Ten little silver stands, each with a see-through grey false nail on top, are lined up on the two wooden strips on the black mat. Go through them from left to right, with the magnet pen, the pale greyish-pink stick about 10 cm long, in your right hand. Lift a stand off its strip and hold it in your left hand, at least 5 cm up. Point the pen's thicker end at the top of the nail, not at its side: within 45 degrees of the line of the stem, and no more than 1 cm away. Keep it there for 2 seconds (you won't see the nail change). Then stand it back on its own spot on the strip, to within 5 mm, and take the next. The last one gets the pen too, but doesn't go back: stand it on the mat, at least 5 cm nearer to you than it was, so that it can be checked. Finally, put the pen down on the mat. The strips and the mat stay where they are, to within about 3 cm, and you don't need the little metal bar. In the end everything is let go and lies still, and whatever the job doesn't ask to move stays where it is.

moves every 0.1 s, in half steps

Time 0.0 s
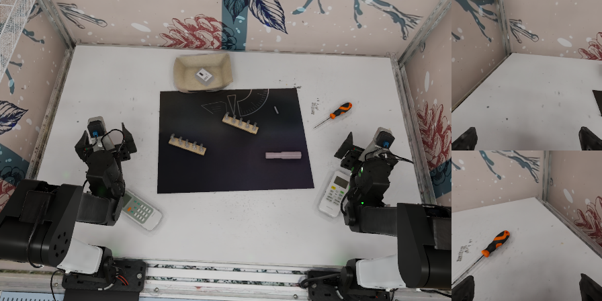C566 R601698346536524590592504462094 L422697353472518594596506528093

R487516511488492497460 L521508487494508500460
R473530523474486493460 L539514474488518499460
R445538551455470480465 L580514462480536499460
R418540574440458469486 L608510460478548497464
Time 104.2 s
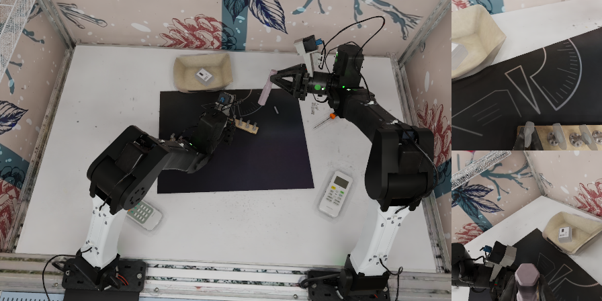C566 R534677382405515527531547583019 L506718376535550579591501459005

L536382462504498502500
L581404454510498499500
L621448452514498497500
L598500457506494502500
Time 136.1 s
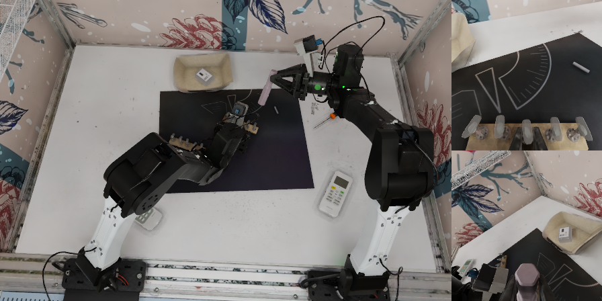C566 R534677382405515527530547583019 L516719370536543583592501460011

L500496500500500500495
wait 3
L500496502502500500507
hold
L500472502502500498500
L502446502504500496500
L501408490504500498500
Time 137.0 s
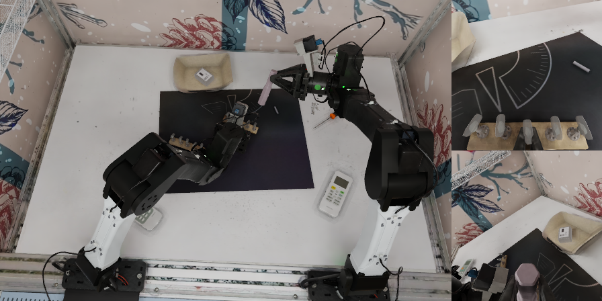C566 R534677382405515527530547583019 L516719370536544583592501460005

L503372480504500500500
L537394486500500504500
L568442494493500510500
L576494494491500512500
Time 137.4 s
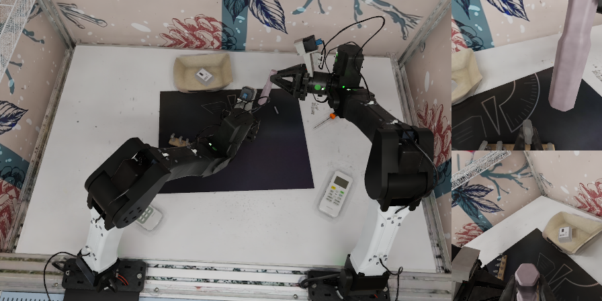C566 R534677382405515527530547583019 L523699371536540584592501460005

L555530489487500515500
L524538501491498510500
L513514521498500498500
L511494527504500492500
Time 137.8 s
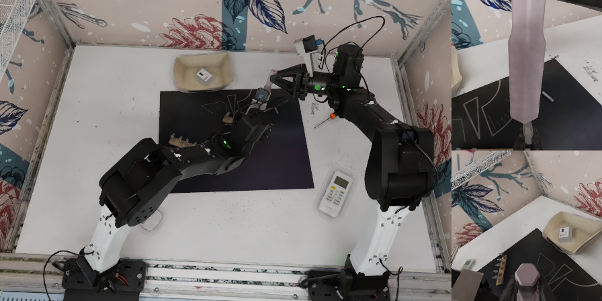C566 R534677382405515527530547583019 L529702371535545582591503460005

L513486525505500490500
L513490515504502492500
L516494507504502492500
L510502503502502496500
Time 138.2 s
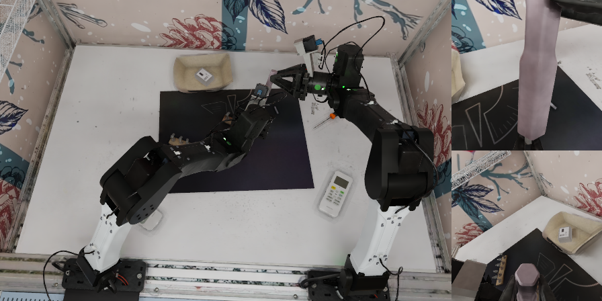C566 R534677382405515527530547583019 L529701373535543583592502461005

L508506502
L508506502
L508506502
L508504502
L508504502
L508504502
L508504502
L508504502
L508504502
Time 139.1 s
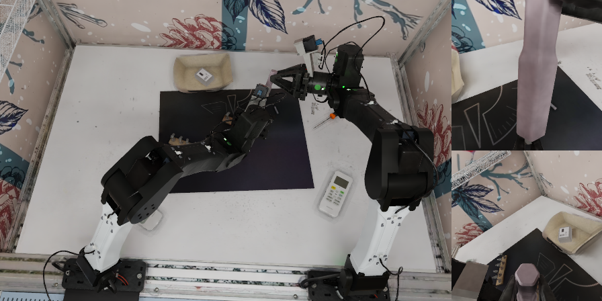C566 R534677382405515527530547583019 L529702373535543583592502461005

L506500500
L504498500
L504496500
L504496498
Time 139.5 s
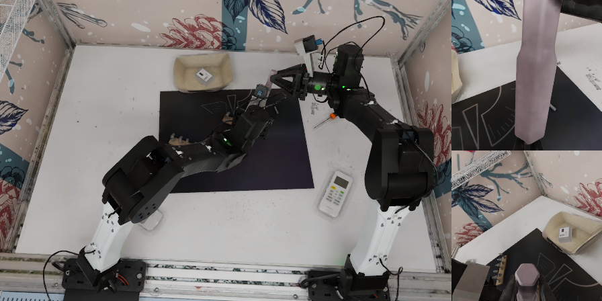C566 R534677382405515527530547583019 L529702373535542584592501461005

L502498498
hold
hold
hold
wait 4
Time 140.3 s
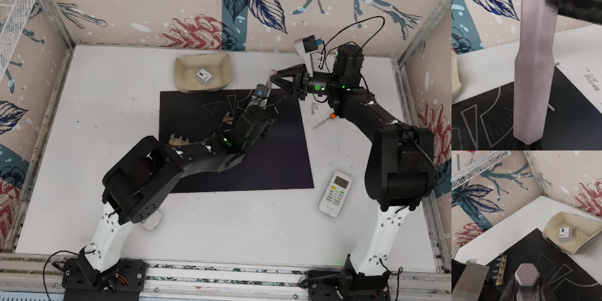C566 R534677382405515527530547583019 L530702373536542583592501460005

hold
hold
hold
hold
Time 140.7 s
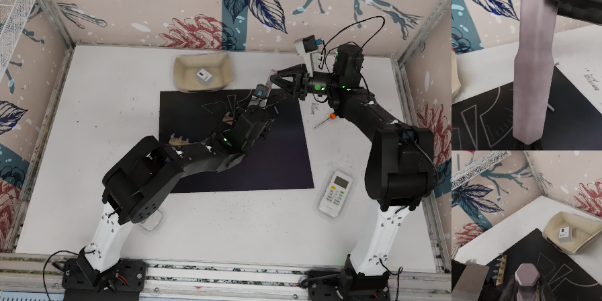C566 R534677382405515527530547583019 L530702373536542583592501460005

hold
hold
hold
hold
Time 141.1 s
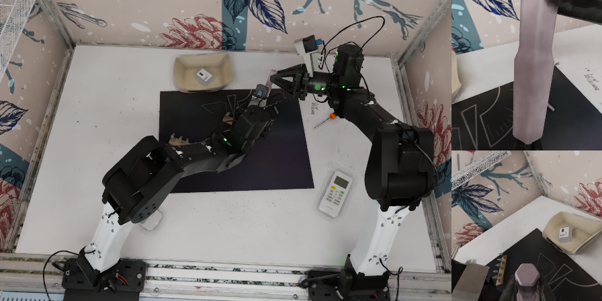C566 R534677382405515527530547583019 L530702373536542583592501460005

hold
hold
hold
hold
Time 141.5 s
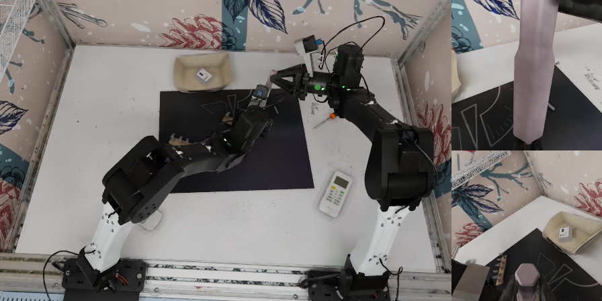C566 R534677382405515527530547583019 L529702373536542583592501460005

hold
hold
hold
hold
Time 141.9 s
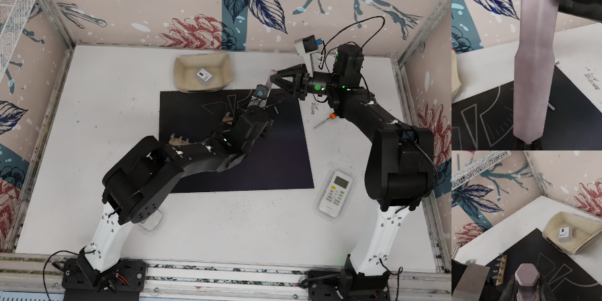C566 R534677382405515527530547583019 L529702373536542583592501460005

hold
L484496491
L467494482
L438500469
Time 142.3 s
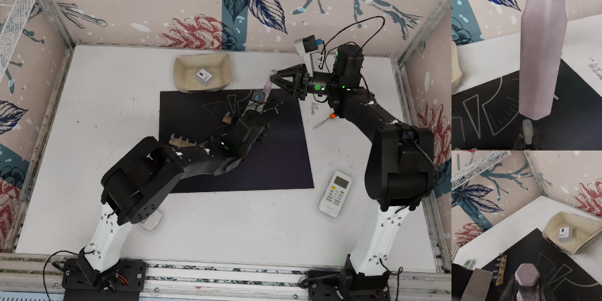C566 R534677382405515527530547583019 L526707370535546582591502460005

L422488466504500494500
L434496491509500490500
L459510516509500490500
L490524530508502492500
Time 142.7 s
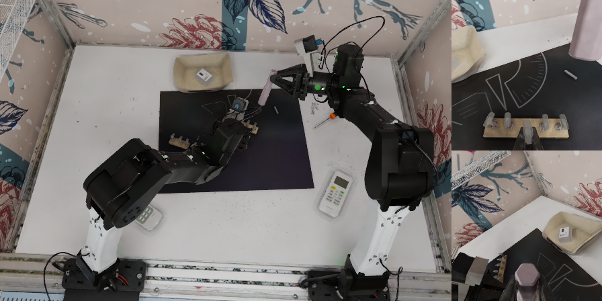C566 R534677382405515527530547583019 L515709367535544583592500461005

L507544528506502496500
L509560518
L509554515
L509526515
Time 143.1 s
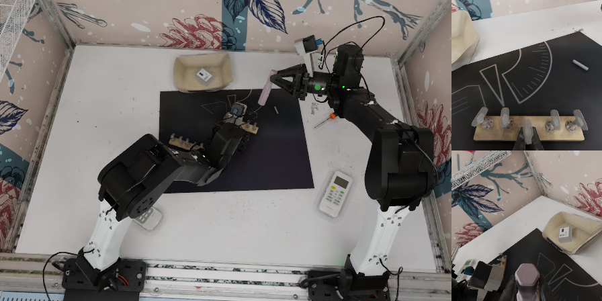C566 R534677382405515527530547583019 L515718369535545582592500461005

L509508517506502498500
L507500514506502498500
L505500514
L503502512
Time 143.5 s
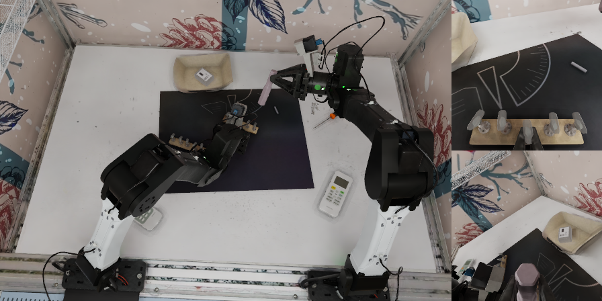C566 R534677382405515527530547583019 L516718369536543583592499460005

L503504512
L501508510
L501508510
L501508510
L501508510
L501508510
L501508510
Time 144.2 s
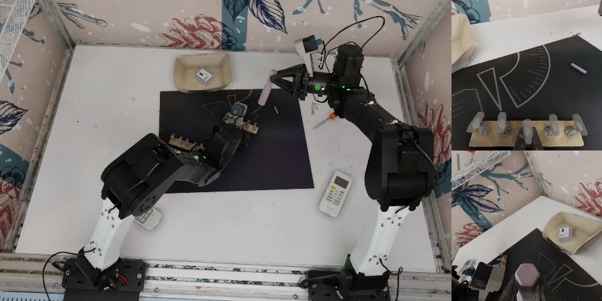C566 R534677382405515527530547583019 L516718370536543583592500460005

L501506510
L502502506
L502498504
hold
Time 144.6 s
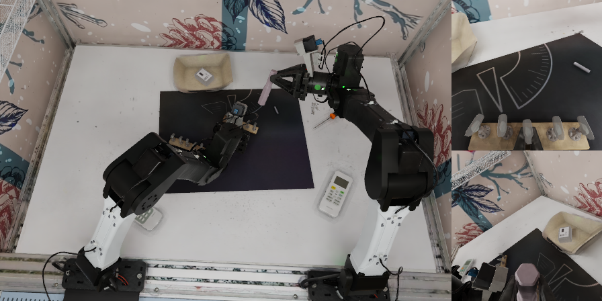C566 R534677382405515527530547583019 L516719370536543583592500460005

hold
L502494502502500498514
L502490502502500498513
L504484502502500498508
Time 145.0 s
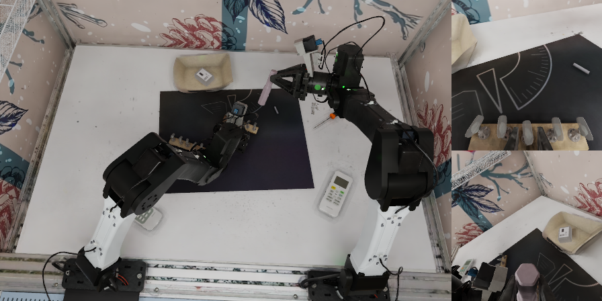C566 R534677382405515527530547583019 L516719370536542583592500460017

L504480502502500496500
L500474496
L497468486
L493462478502502498500
L490458469
L495470448498502502500
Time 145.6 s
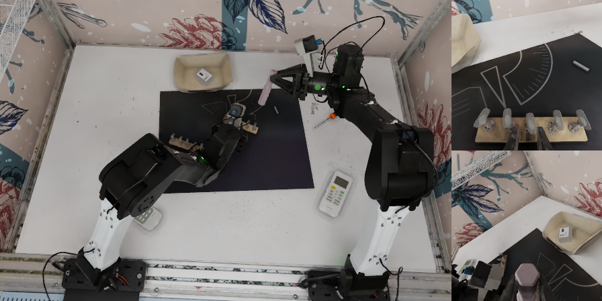C566 R534677382405515527530547583019 L514717368536543583592501460017

L502490430494502508500
L521510445491502510500
L534522470492498508500
L518514507496492504500
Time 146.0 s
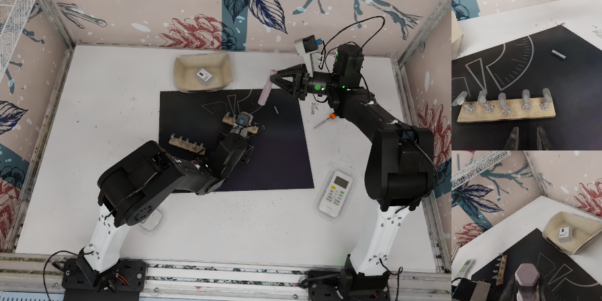C566 R534677382405515527530547583019 L519717362539545581590502456017

L500514530498488502500
L493514524498490500500
L495504518500494498500
L499500510
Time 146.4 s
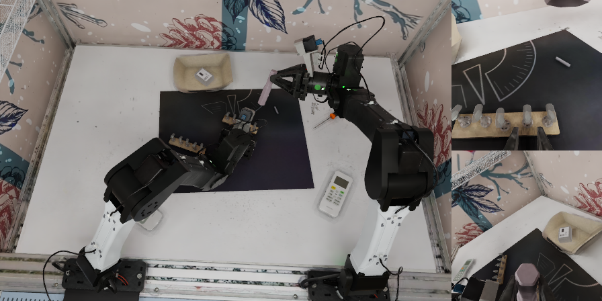C566 R534677382405515527530547583019 L520718365537544582591502458017

L502496504
hold
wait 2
L500504504
L500508508502496496500
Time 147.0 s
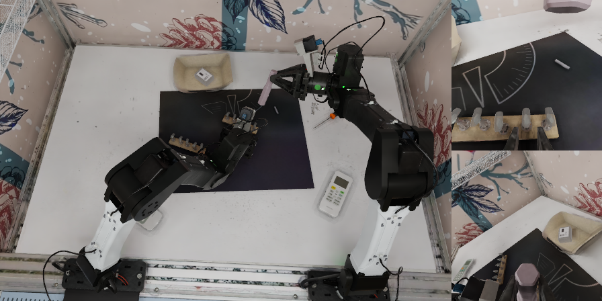C566 R534677382405515527530547583019 L521718366537543582591502458017

L501508514
L503506516
L503498518
L503494516
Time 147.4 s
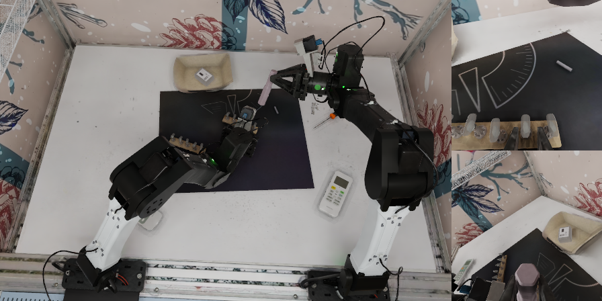C566 R534677382405515527530547583019 L522719368537542583591501459017

L499496510
L498502504
L496504502
L496504502
L496504502
L498502502
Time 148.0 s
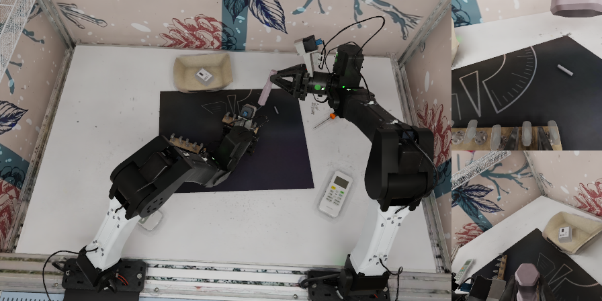C566 R534677382405515527530547583019 L522719369537542583591501459017

L498502500
hold
hold
L498502500498498502488
L500502500498500502488
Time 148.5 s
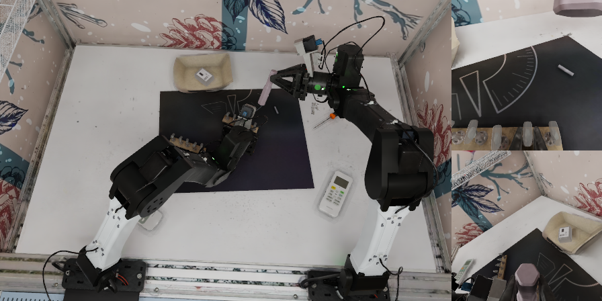C566 R534677382405515527530547583019 L522719369537542583591500459008

L498502500498500502495
L498504498
L498504498
L498504498
L498504498498500502507
L498504498
L498474496500500500500
L498442496502500498500
L507398490500498502500
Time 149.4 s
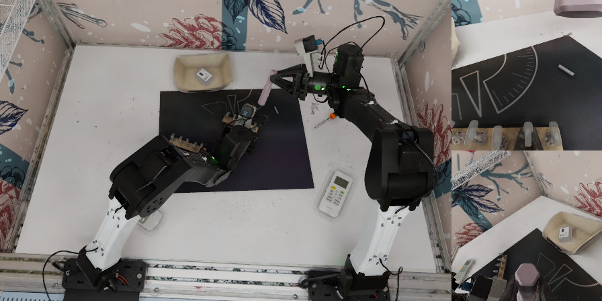C566 R534677382405515527530547583019 L522719369537542583591501459005

L517354483500498504500
L534384494498498508500
L544444500493500512500
L534496508491500510500
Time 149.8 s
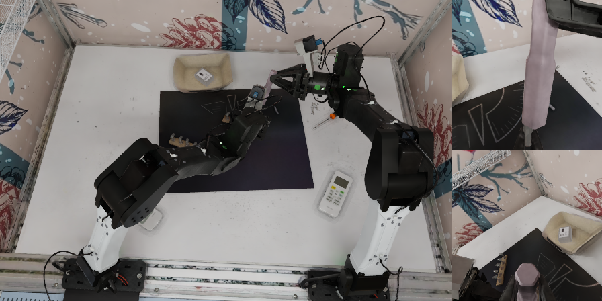C566 R534677382405515527531547583019 L528699371536540584592501460005

L515520515494500506500
L509514513496502500500
L512498509500502496500
L510490505
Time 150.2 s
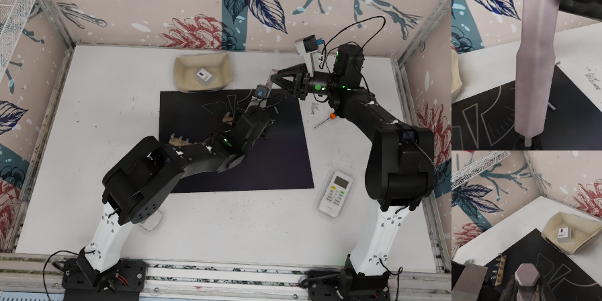C566 R534677382405515527531546583019 L529702373535542584592501461005

L508492502
L504498498498502500500
L500502498
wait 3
L502502496
L502502496
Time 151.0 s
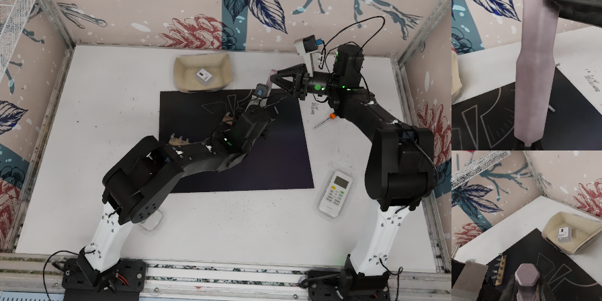C566 R534677382405515527531547583019 L530701373535542584592501461005

hold
hold
hold
hold
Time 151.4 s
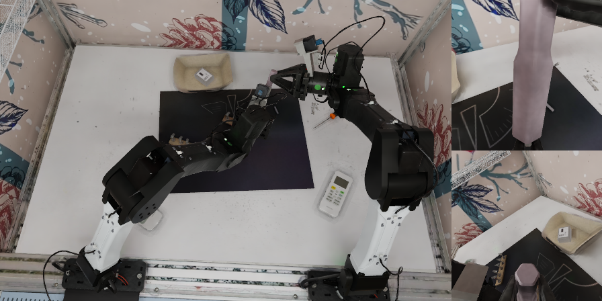C566 R534677382405515527531547583019 L530701373536542583592500460005

hold
hold
hold
hold
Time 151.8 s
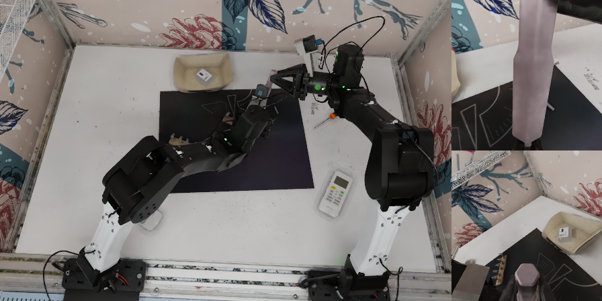C566 R534677382405515527531547583019 L530702373536543583592501460005

hold
hold
hold
hold
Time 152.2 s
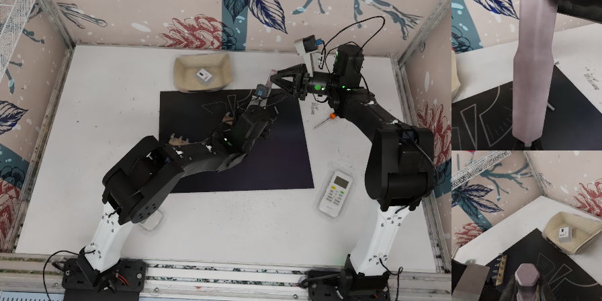C566 R534677382405515527531547583019 L530702373536543583592501460005

hold
hold
hold
hold
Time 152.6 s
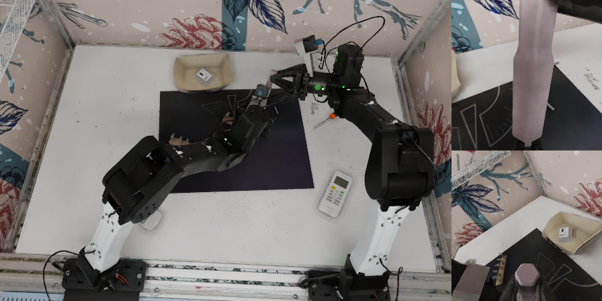C566 R534677382405515527531547583019 L530702373536543583592501460005

hold
hold
hold
hold
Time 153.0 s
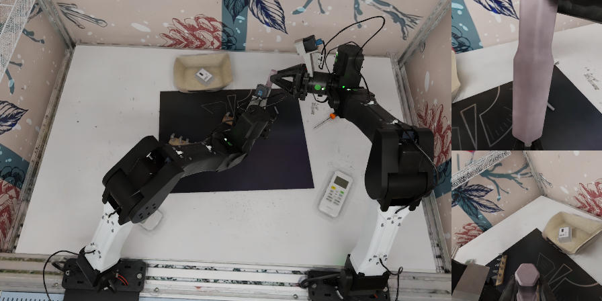C566 R534677382405515527531547583019 L530702373536543583592501460005

hold
hold
hold
hold
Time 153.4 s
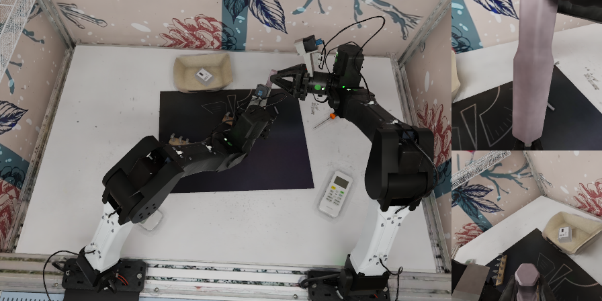C566 R534677382405515527531547583019 L530702373536543583592501460005

hold
hold
hold
hold
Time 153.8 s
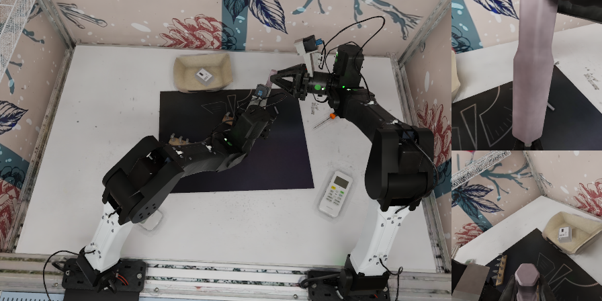C566 R534677382405515527531547583019 L530702373536543583592501460005

L487498489
L473496479
L454500460
L446490453506500492500
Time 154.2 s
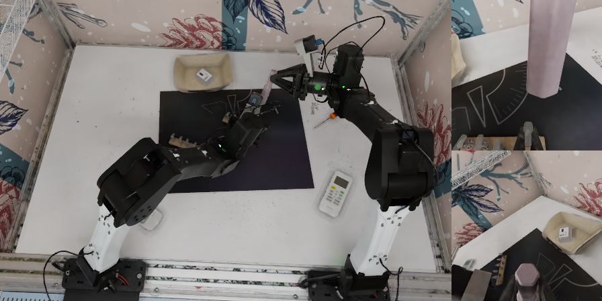C566 R534677382405515527531547583019 L523708367534548581592503460005

L467506478509500490500
L492528508511500491500
L513534529511500491500
L512554531506500494500
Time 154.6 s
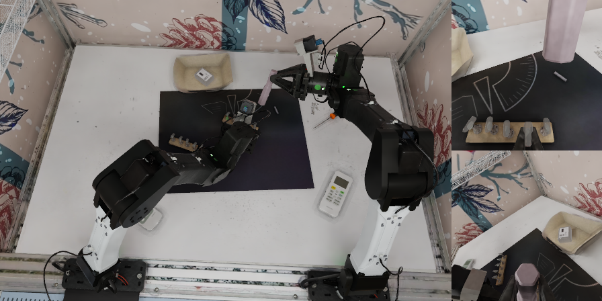C566 R534677382405515527531547583019 L520712366535545583592502461005

L511554525
L513536521504502494500
L513514519506502492500
L513506517506502494500
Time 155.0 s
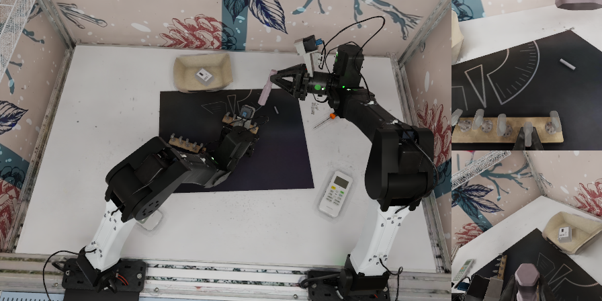C566 R534677382405515527531547583019 L520718367535545582592501460005

L511502517506500494500
L509504515504500496500
L507504512
L505506512
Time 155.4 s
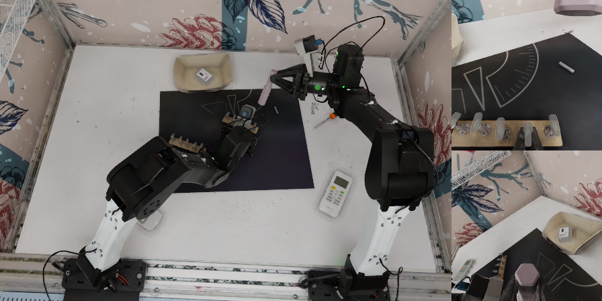C566 R534677382405515527531547583019 L521718367535544583592501460005

L505506512
L505506512
L505506512
L505506512
L505506510
L504502506
